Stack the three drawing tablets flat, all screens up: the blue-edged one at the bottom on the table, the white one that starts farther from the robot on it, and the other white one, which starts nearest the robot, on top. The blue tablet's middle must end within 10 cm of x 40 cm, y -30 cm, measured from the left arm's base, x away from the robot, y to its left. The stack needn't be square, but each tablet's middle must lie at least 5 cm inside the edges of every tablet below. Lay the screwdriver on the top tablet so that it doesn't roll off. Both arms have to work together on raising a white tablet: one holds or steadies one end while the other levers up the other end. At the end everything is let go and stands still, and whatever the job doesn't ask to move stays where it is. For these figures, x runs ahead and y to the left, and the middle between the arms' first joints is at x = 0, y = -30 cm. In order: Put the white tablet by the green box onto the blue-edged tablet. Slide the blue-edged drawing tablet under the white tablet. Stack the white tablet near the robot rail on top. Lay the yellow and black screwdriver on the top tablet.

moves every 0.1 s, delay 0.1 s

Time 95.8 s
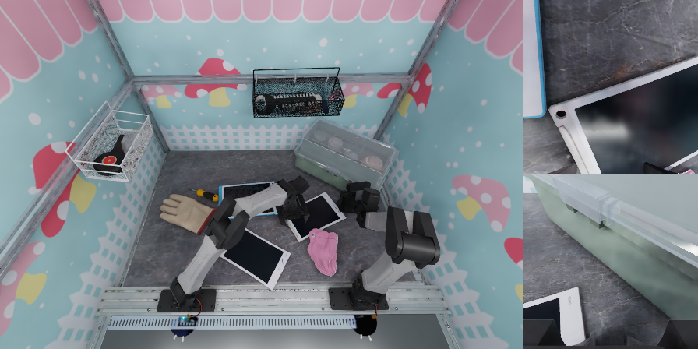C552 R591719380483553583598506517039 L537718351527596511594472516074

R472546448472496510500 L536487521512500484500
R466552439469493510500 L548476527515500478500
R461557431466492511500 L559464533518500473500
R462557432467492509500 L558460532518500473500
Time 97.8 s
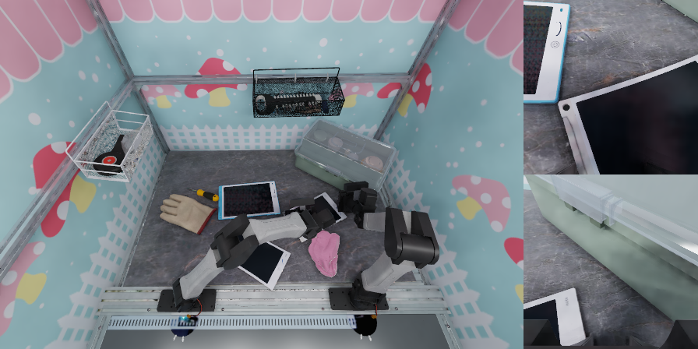C552 R591719380488554583599501514040 L539717349499574567599492510075

R465554436469491511500 L548413527517482445500
R467554438469492510500 L544413526516480443500
R469553439470492509500 L539416526514480444500
R471552441470493508500 L534421526513480445500
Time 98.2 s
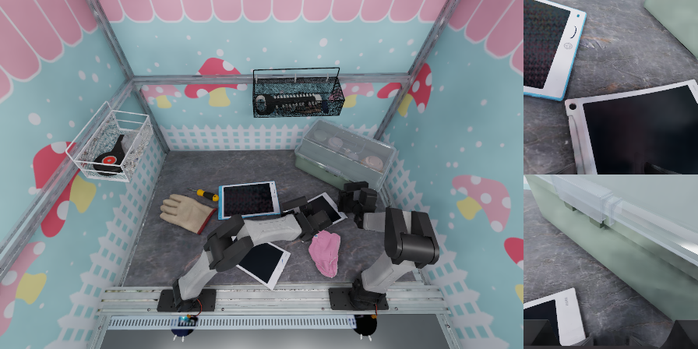C552 R591719380488554584599501514040 L539714350503569572594473522075

R473551442471494508500 L530424526512481447500
R475550444472494507500 L529426523512485450500
R478549447473495506500 L527426521512489453500
R480542455477495505500 L526425519511496455493
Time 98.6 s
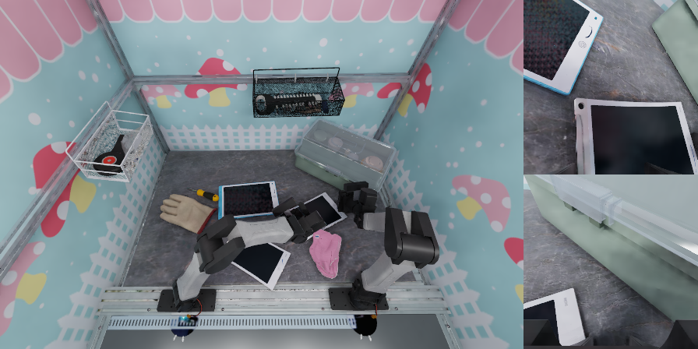C552 R591719380488554584599501513040 L539711350507566575581452534075

R482535463481495504500 L526424517509502456493
R484529470484496504500 L524425516507507454487
R486523476487496503500 L524424515507510453492
R487518480490496502500 L521429514508512456482
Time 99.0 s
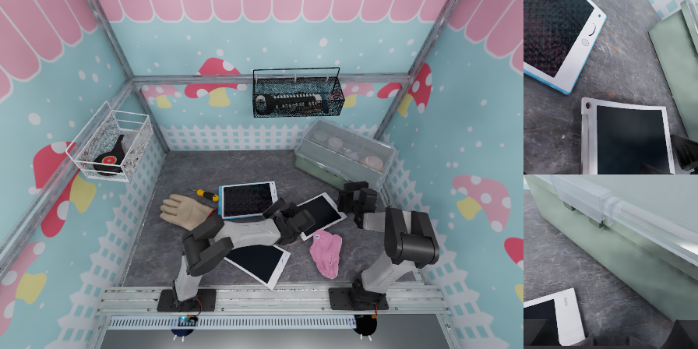C552 R591719380488554584599501513041 L537708351521563575569437535059

R488512486492496502500 L520433511509513460495
R489512485492497502500 L515443507511513467476
R490513485492497501500 L509452505512513473490
R490512485492497501500 L504461504512511479472
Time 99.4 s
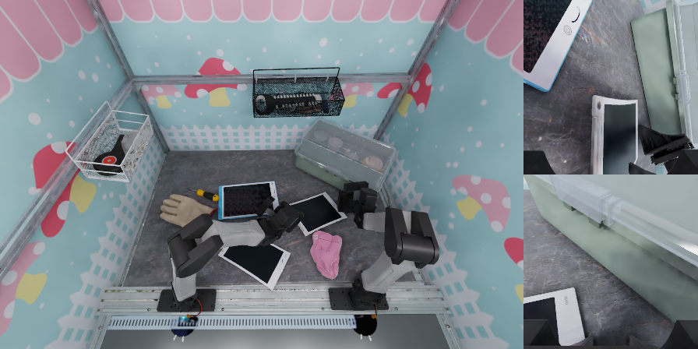C552 R591719380488554584599501513041 L539703352544554572552420529032

R490512486492497501500 L502464505512509482490
R490507488494497501500 L502464506511505485476
R490502491495496501500 L502466506509503487490
R493498490494496501500 L500472504507502492492
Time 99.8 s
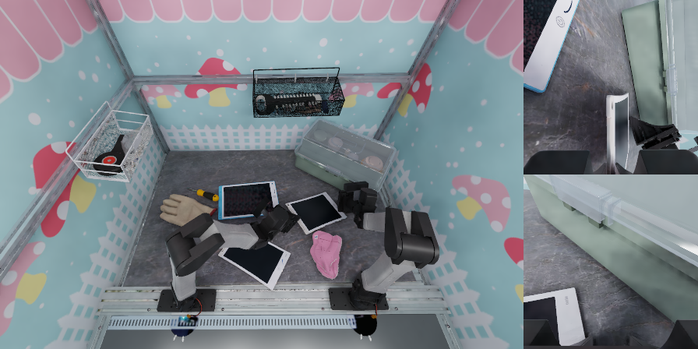C552 R591719380489554584599501513041 L539703352554545571544413522007

R496494489492496502500 L498479502504502496493
R500483491492496502500 L497476501502502499494
R503471493493496502500 L496471501502501500494
R503459500498496502500 L496459502503501499494
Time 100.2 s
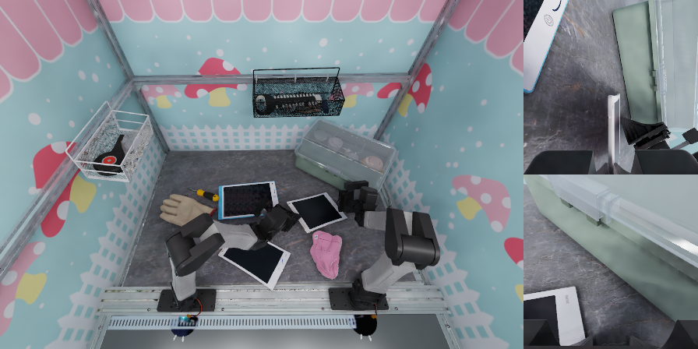C552 R592719379488558580599502513042 L539701352557541571541411520005

R505446509505496500500 L497451504503500498495
R504449514508496499500 L498456505503500498495
R502457513509497499500 L498464505503500499500
R500467510508497499500 L497472504
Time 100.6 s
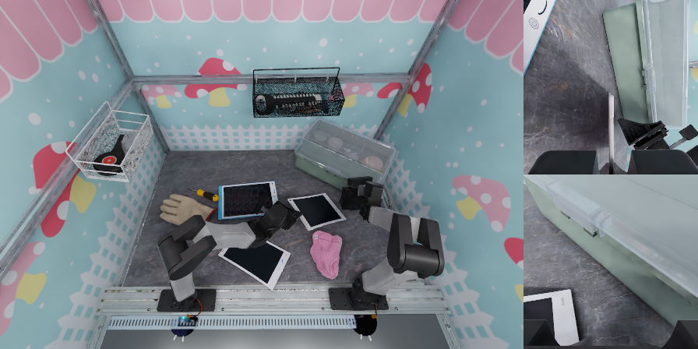C552 R593713379487561578599504514042 L539695352557541571540410519003

R500472508507497500500 L498471505503500498500
R500471509508497499500 L498471505503500498497
R501470510508497499500 L498471505503500498497
R501471511508498499500 L499473505503500497497
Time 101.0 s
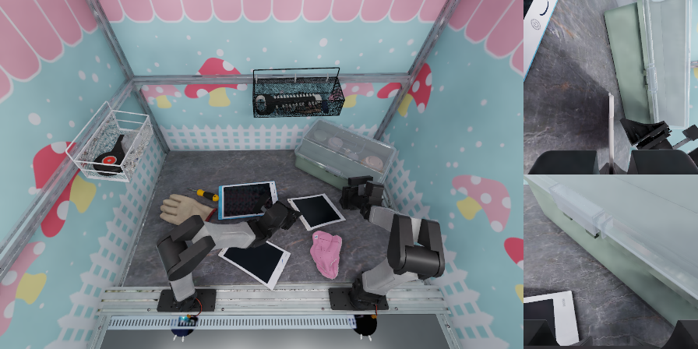C552 R593712378486561578599504515042 L539695352557542571542411519003

R501476510507499499500 L500476505503499496497
R501487506504499499500 L502481505503499495497
L503487503502500496497
R500503499 L502493502502500497497
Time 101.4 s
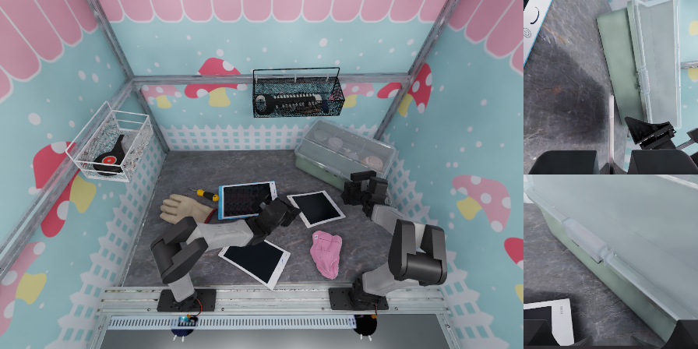C552 R593705381485556582599502517042 L538690353557541571541411518003

R501503499 L502495502
R500503499 L502495501
R500503499 L502495501
R500503499 L502495501
R500503499 L502495501
R500503499 L502496501
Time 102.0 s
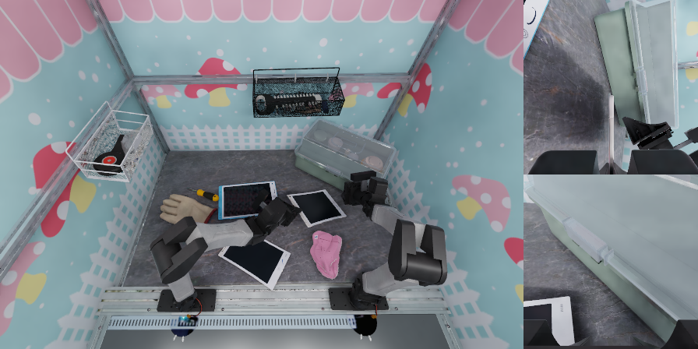C552 R593705381485556582598502517042 L539689353558540572540410517003

R500503499
R500503499
R500503499
R500503499 L500502499
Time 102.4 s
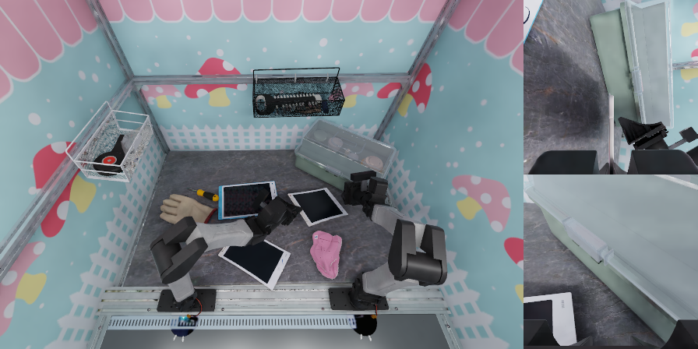C552 R593705381485556582598502517042 L539688353558538572539409516003

R500503499 L499503499
R500503499 L499503499
R500503499 L499503499
R500503500 L499502499
R500503500 L499502500
R500503500 L499503499
R500503499 L479502502499492500497
R500502500 L458502504499485500497
R501502499499501501500 L433502505499478500497
R501502499 L418501509499472500497
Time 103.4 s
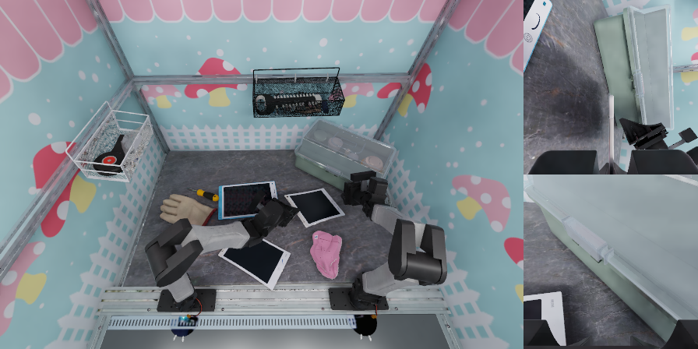C552 R593705381485556581598502517042 L534687352555538574538409518003

R483502493498500501508 L411503511499470500497
R464501487496499501508 L409507509498469502497
R439502484495496501510 L408514506496470503497
R421499482494493501505 L408519503495470505497
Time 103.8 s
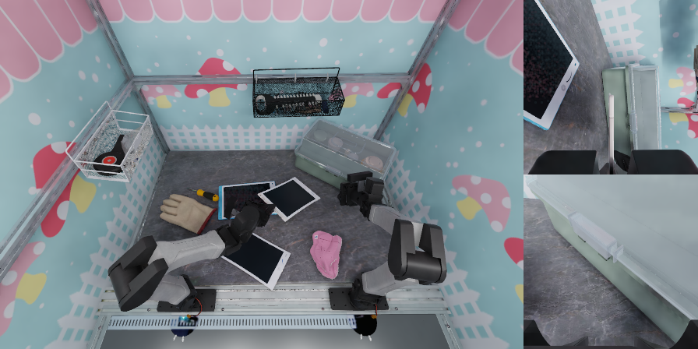C552 R587707380483558579598502519052 L509682355537533587528407523003

R417495486495493500509 L408522502494470505497
R421494490495494500500 L409523501493471506497
R424493495496494499507 L410523500493472505497
R423492503497494499500 L410523499493472505497
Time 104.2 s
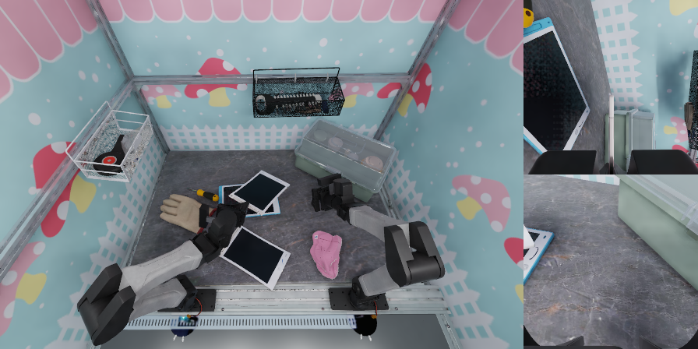C552 R558709374471564571594504535062 L483680357513531594518406528003

R422497504496493498507 L412523497493473505497
R421502502494493498505 L414524497492474504497
R422504501493492497507 L417523497492475504497
R422504502494492496500 L421523496492476503497
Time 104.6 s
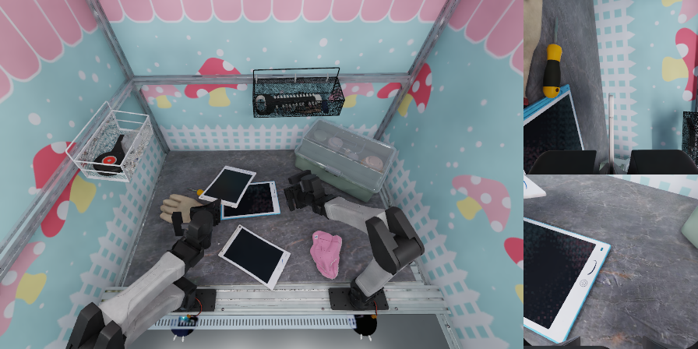C552 R530709375462567564587503548070 L455678360485528595507405529003

R423504503494491495500 L437524495492481503497
R423505503494490495500 L451525494491485502497
R425506506495490495500 L475526494490493502497
R427508508496490495500 L490525494490498502497
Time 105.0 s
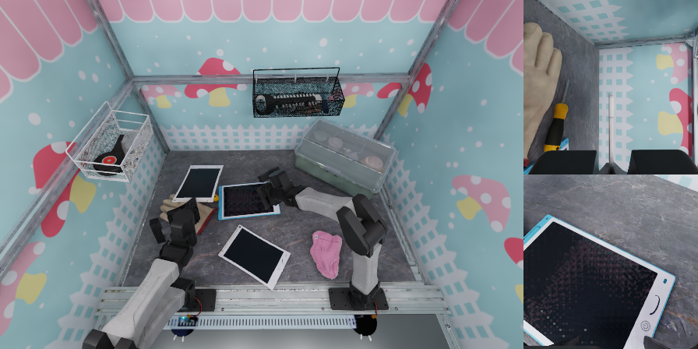C552 R503710378456571555580503560073 L433677361462527589499404529003

R443508512498492496500 L500525494491502502497
R457508515499494497500 L501524494491502502497
R481506509499497497500 L500524494491501502497
R493503504 L499523495491500501497
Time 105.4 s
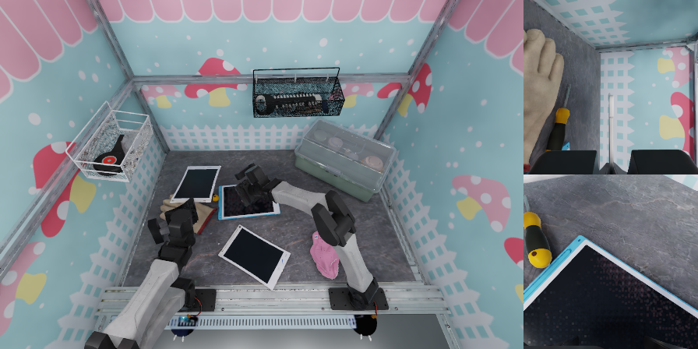C552 R482712383452572550574502567073 L432678361462527588500404529003

R500501498 L499521495492500501497
L499517496493500501497
R498498500 L499512498495500501497
R498498501 L499506500
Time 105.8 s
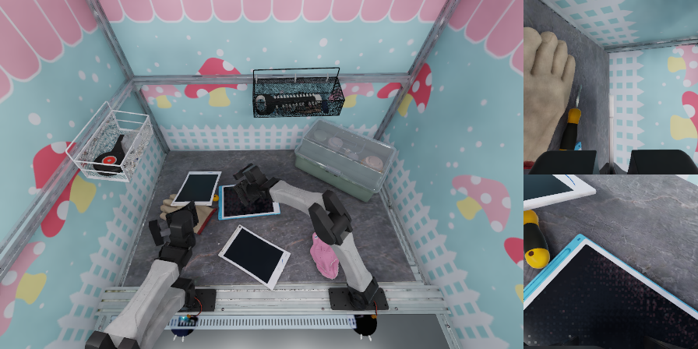C552 R482714383453574549574502568073 L432682359462532587501406535003

R498498501 L500502501
hold
R499502499
R500503499 L500498501
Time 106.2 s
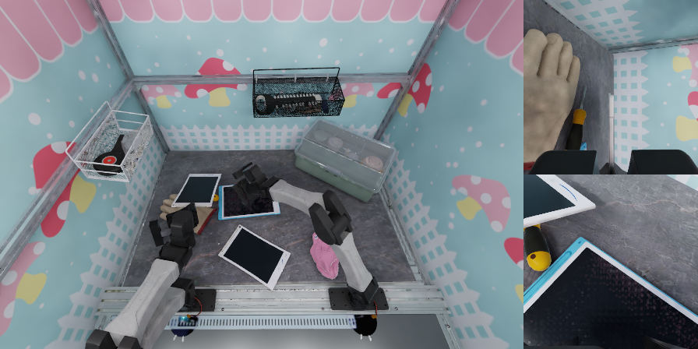C552 R482712384453573549573502568073 L432684359462534586501407537003

L500498501
L500498501
L500498501
L500497501
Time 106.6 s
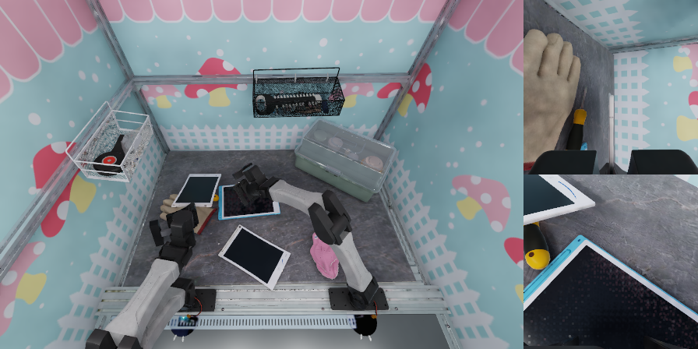C552 R482713384453574549573501568073 L432684359462534586501407538003

L500497501
L500497501
R500502500 L500497501
R500506500501500501500 L500497501
R501509499 L500497501
R501512499 L500497501
R501514498 L500497501
R501514499 L500497501
R501515499500500500500 L500497501
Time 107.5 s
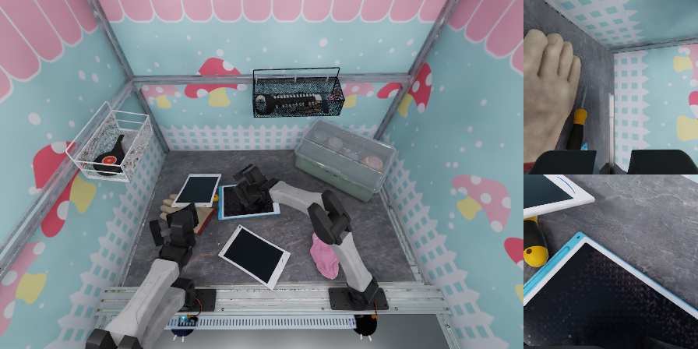C552 R482715383453574549573501568073 L432684359462534586501407538003

R502517498 L500497501
R507524494497501497500 L501497501
R511529490495501495500 L501497501
R518531490494501493500 L500497501
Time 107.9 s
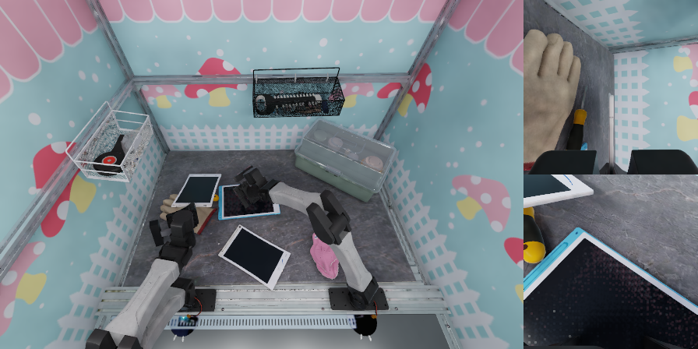C552 R483718383454575548573501568073 L432684359462534586501407538003

R525534488493502490500 L501497501
R531535486493502490500 L501498500
R537535484493503490500 L500497500
R542535483493503490500 L501498501
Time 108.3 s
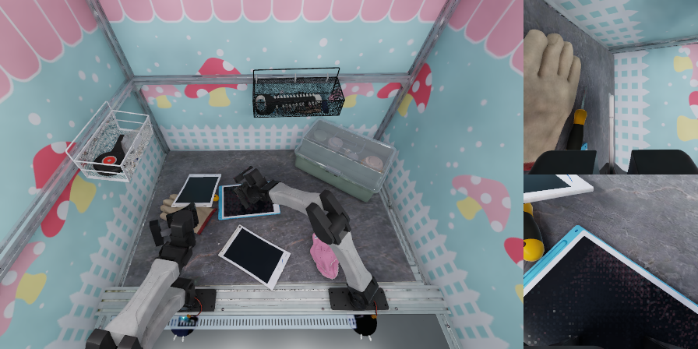C552 R483718383454574549573501568073 L432684359462534586501407538003

R547534481492503489500 L501498501
R554534480490503488500 L501498500
R558534479489503487500 L501498501
R559534478489503487500 L500498501
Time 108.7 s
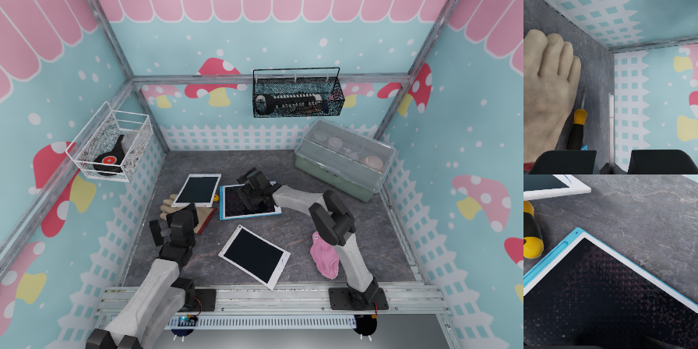C552 R486718383452571551573501568073 L432684359462534586501407538003

R559534477489502487500 L500498500
R557533475488502487500 L500498500
R556533474488502487500 L501498500
R553533474488502487500 L500498500
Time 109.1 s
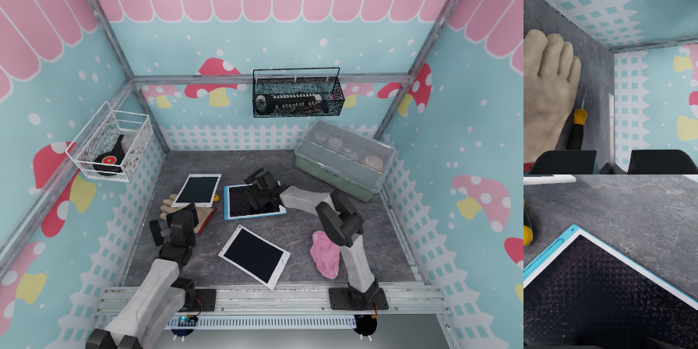C552 R493718382452571551574501568073 L432684359462534586501407538003

R551533473488502487500 L500498500
R546533474488502487500 L500498500
R543533474488502488500 L500498500
R534528477489501490500 L500498501
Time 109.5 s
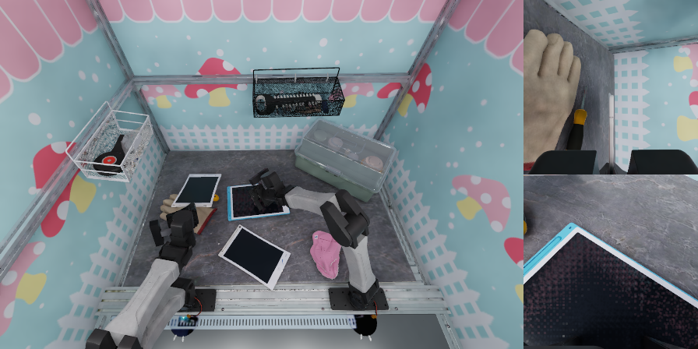C552 R498718381452571552574501567073 L432684359462534586501407538003

R527523480491500492500 L500498500
R519515483493500495500 L500498500
R513506486495499497500
R515496486495500497500
R516486487495501496500
R538471480495509496500
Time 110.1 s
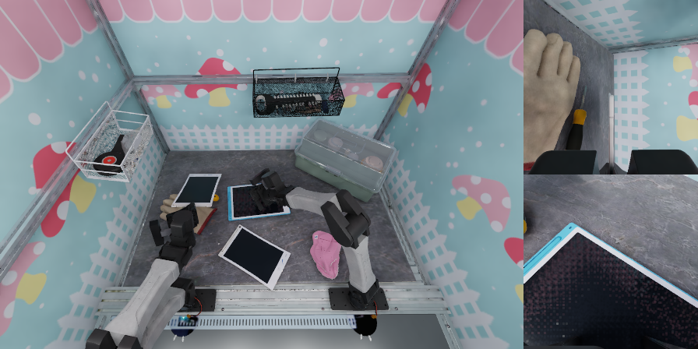C552 R498718381452571551574501568073 L432684359462534586501407537003

R558456475497516497500
R578445470500524499500
R588440471503529500500
R590444470504531501500
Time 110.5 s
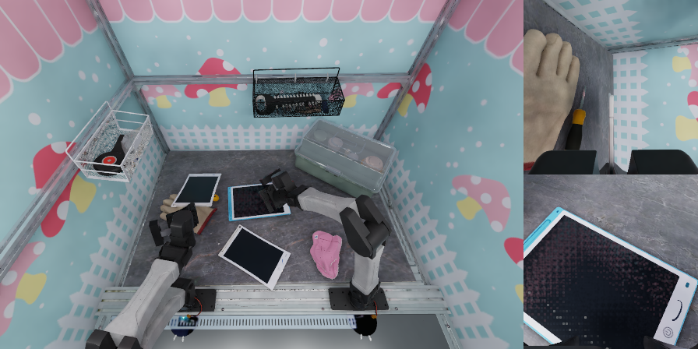C552 R514709373462575553581500559073 L432683359462534586501407537003

R591453467503532500500
R591461463501532499500
R592465461500531499500
R589467461501530500500
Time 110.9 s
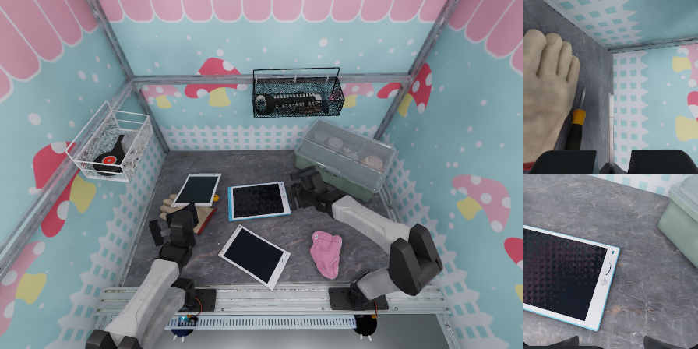C552 R540692365478572566594498533073 L432683359462534586501407537003

R587468461501529500500
R572474468502525501500
R557479475503520502500
R534492481501513501500
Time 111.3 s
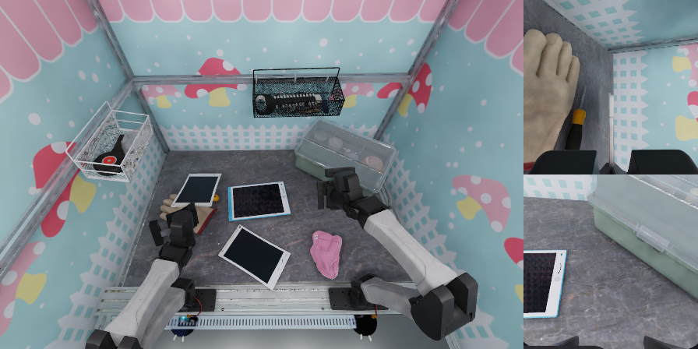C552 R564678358497567574600499506073 L432683359462534586501407537003

R517501486499507501500
R507506489498504501500
R505505491499503501500
R504504492500503501500
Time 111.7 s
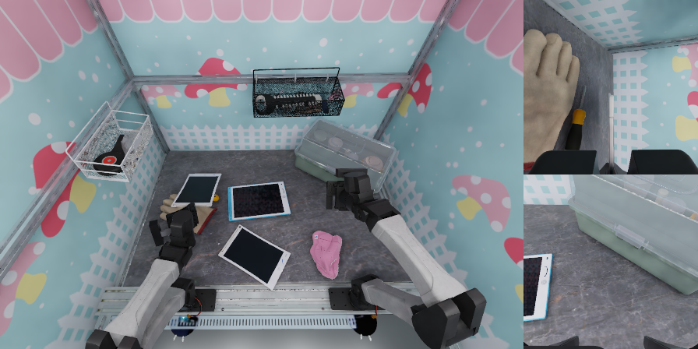C552 R570676356501567574600498500073 L432683359462534586501407537003

R504504492500503501500
R504503493
R503500496
R502499498
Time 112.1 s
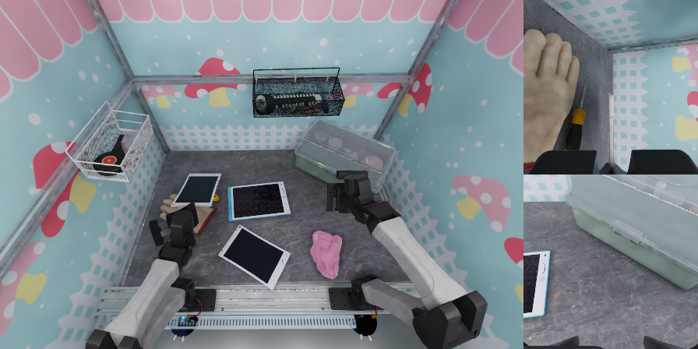C552 R570677354502567574600499498073 L432683359462534586501407537003

hold
hold
hold
hold
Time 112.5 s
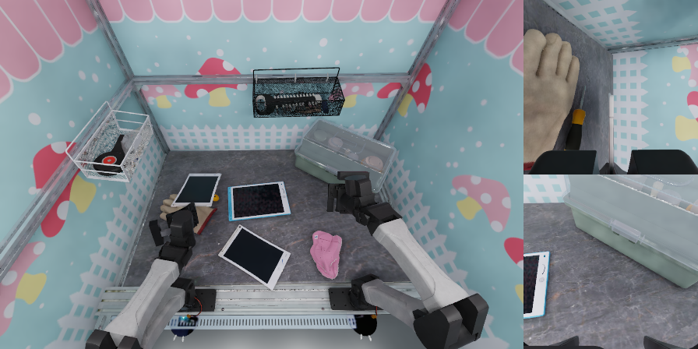C552 R571677354503567574600499497073 L432683359462534586501407537003

hold
R486510484492501509475 L517499505501508499497
R473521467484503517475 L535498509501517498497
R458531450476504523470 L555499513503526499497
R446537439471505527492 L571501516503534499497
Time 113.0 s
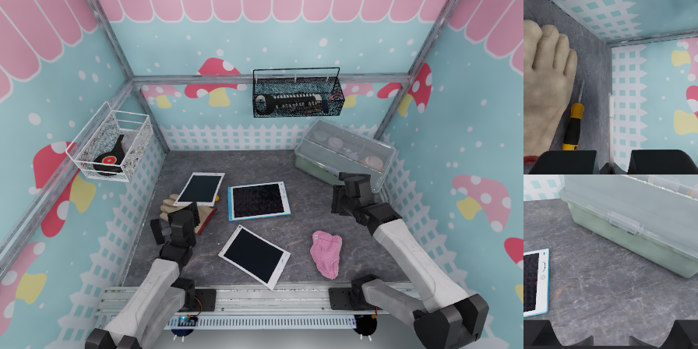C552 R569680350501572570600506492041 L436683360468534589502407536003

R440539436468507526477 L577505516504537500497
R440538436467510524494 L577506514505538501497
R440537438466513519480 L575507512506537501497
R441539439465516515500 L573508511506536501497
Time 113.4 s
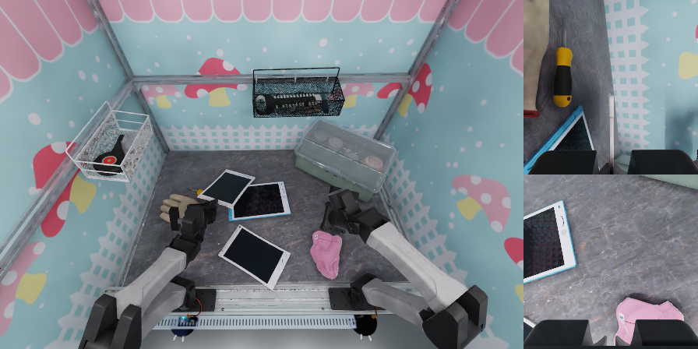C552 R552690333487586549595524483011 L457687365500534594513407534003

R442540439465518509487 L562508510506531501497
R443540439466520505500 L551508509507525501497
R446538443469521500500 L532510505507516500497
R449538446472521497500 L518515502505509500497
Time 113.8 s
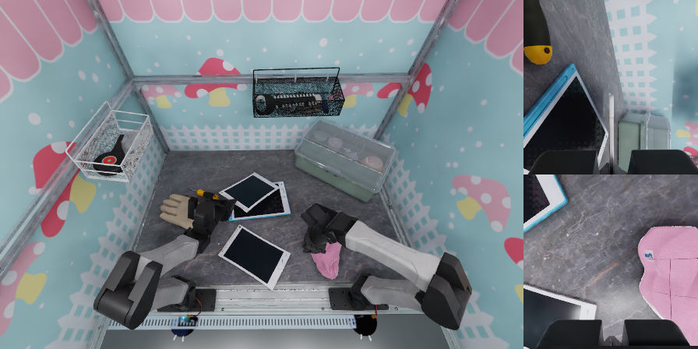C552 R535703315486597521591521464000 L474693367526534590522407529003

R460534456478516495500 L508518499502505501497
R468528466484511496500 L504523495500503502497
R475515482491507500500 L502524491497503503517
R479505492495504503500 L501525489495502504517
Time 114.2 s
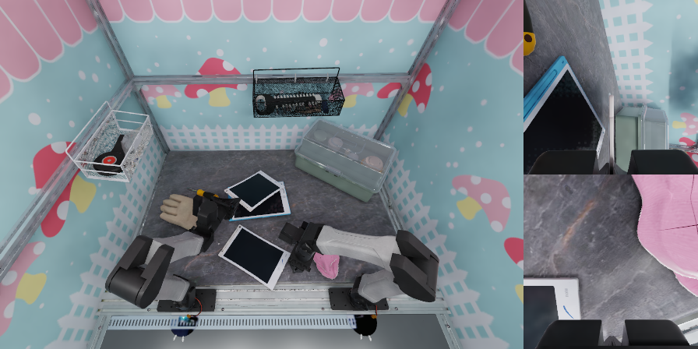C552 R528715301498600501586502449000 L477694370530530591521405525003

R481499498498503505500 L499530487491502507532
R483499498498501505500 L498538485487502510514
R483499498498500505500 L496549484482502515518
R484499498498499505500 L494559482478502518506
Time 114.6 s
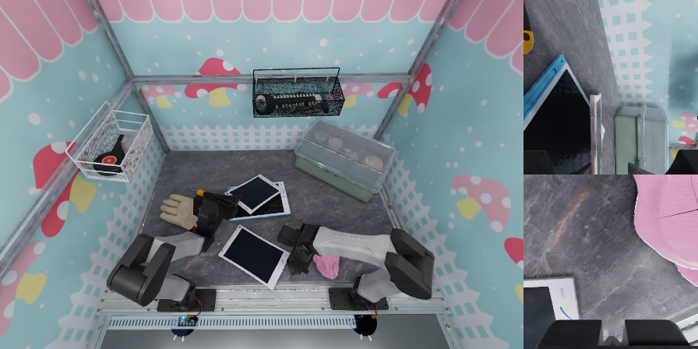C552 R526716300499600500584501446000 L478695370530531590522406525039

R486499499498499504500 L493562482476501521505
R488497500499499503500 L491565481474501522500
R491497501 L491564482473500523500
R495497501 L490561483473500524500
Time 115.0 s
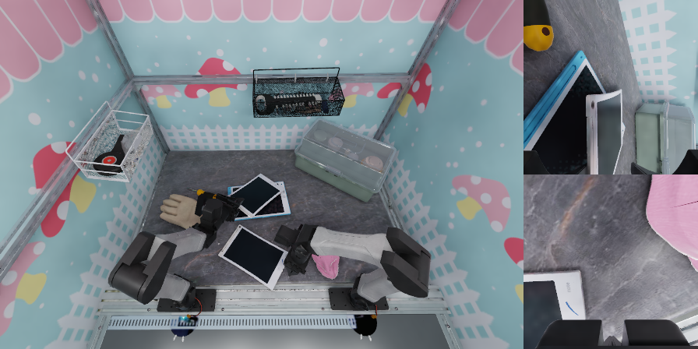C552 R523716300496600498584503446000 L478702369528545585533412535046

L486549478479501519500
R502501500 L481539473485501514500
R502501500 L474537465487501512500
R502501500 L470535461488500510500
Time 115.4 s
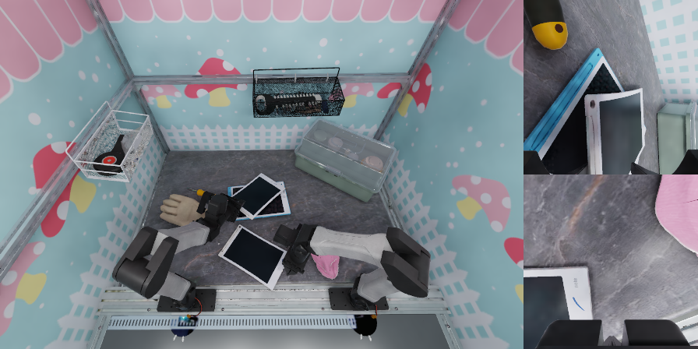C552 R522715300494600498584504446000 L478707368524555580541420543046

R502500500 L470535457486501511500
R502500500 L472537456483503513500
R502500500 L477535451478514521508
R502500500 L480535444473524529508
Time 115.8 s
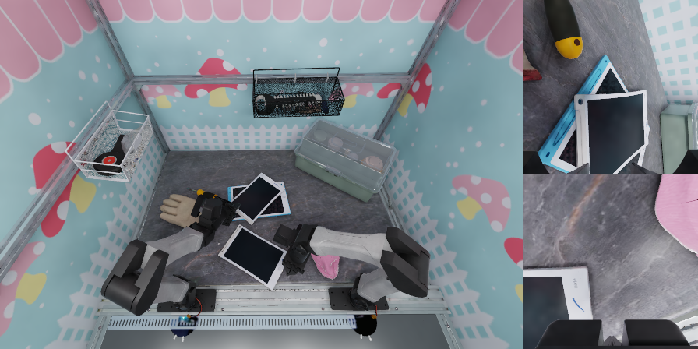C552 R522715300495600498584504446000 L473705363522556580544421543047

R502500500 L482531444471534534511
R502500500 L486522446473541535505
R502500500 L486521445473545534509
R502500500 L484526441472547533505
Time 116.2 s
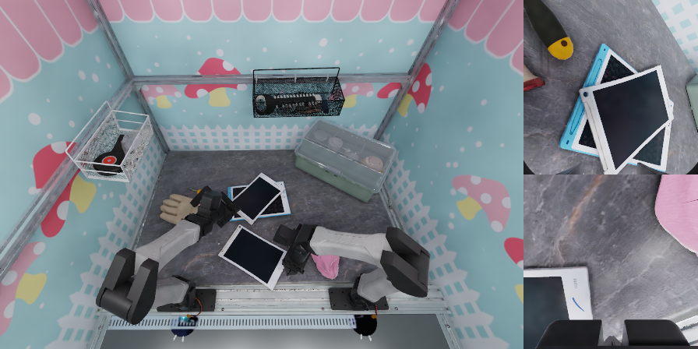C552 R522715300495600498584504446000 L472703358525570567573441534059

R502500500 L483531438470549532508
L483533435469550530500
R502500500 L483530435469552527508
L484525437470553523500
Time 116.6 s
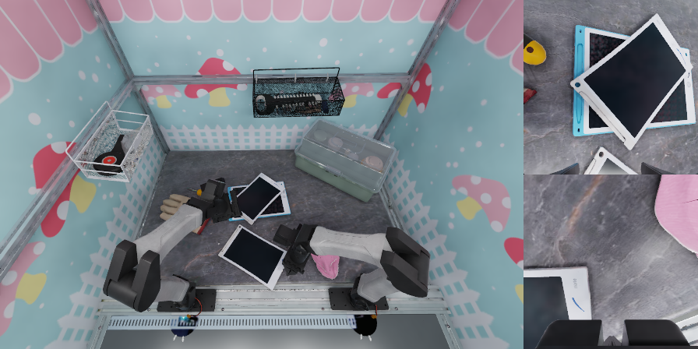C552 R522715300495600498584503446000 L470702352529584547594465505068

L486522437471555519505
L486520438472556516500
L487519440473554512500
L488517444473552508500
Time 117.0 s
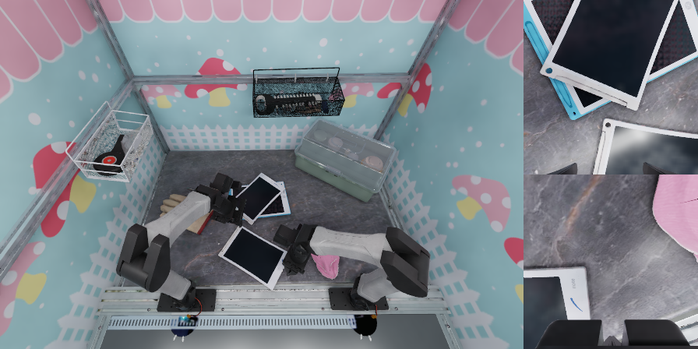C552 R522715300495600498584503446000 L469704344530593520591478464072

L489517452476542506500
L490518459479534504500
L490515464483522504500
L490512469485514504500
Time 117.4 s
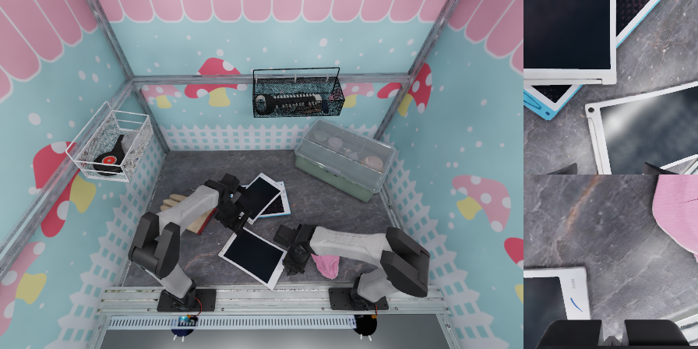C552 R522715300495600498584503446000 L469706338530595498573476436072

L490509472487509504500
L491509474487507505500
L491509475487506505500
L491509475487505505500
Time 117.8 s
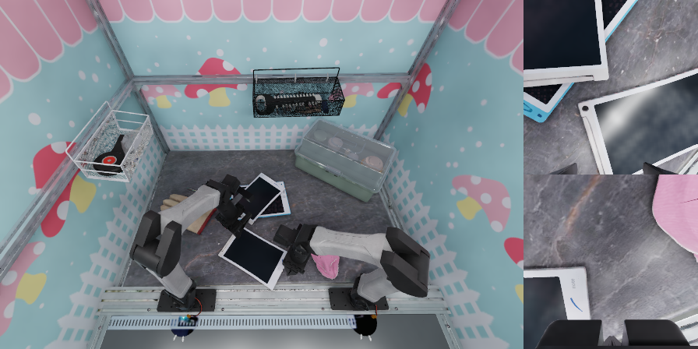C552 R522715300495600498584503446000 L469707337530595495568474432072

L491507477489504504500
L493504482492502503500
L494502487494501502500
L496503490496500502500
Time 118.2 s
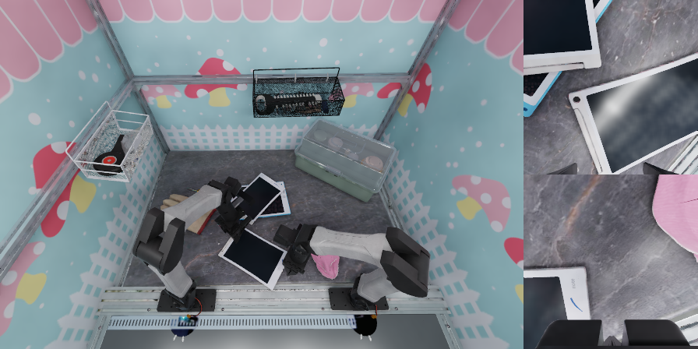C552 R522715300495600498584503446000 L468708333527595486566471431072

L497503493497500502500
L498504496
L499503498
L499502500
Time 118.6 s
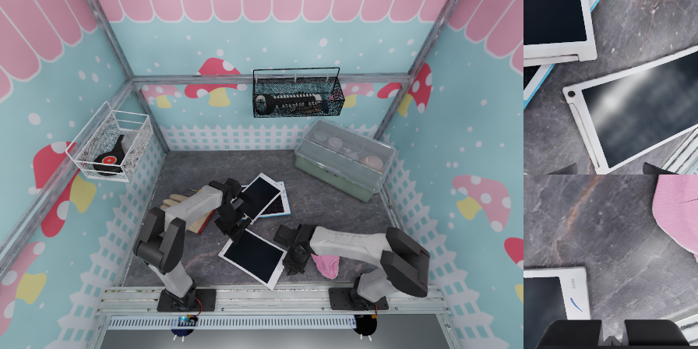C552 R522715300495600498584503446000 L467708331526595483566470431072

hold
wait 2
R498502503 L503510504502499499500
R495504506501499501500 L505519507503499499500
R495507506 L505524506503499499500
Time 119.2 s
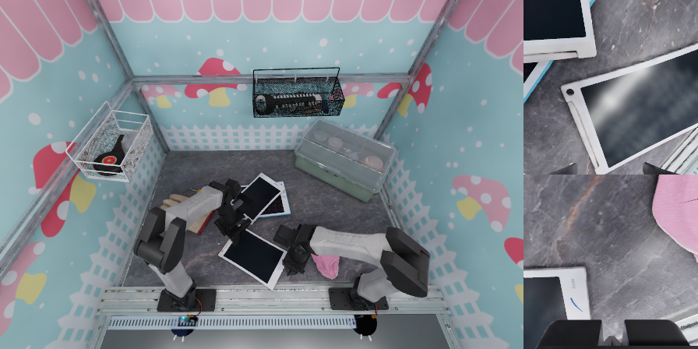C552 R522715300495600498584503446000 L467710330525595482566469432072

R495510505 L506523509504499498500
R495512504 L507517511505499498500
R496513504 L508513513506499498500
R498514503 L508512513506499498500
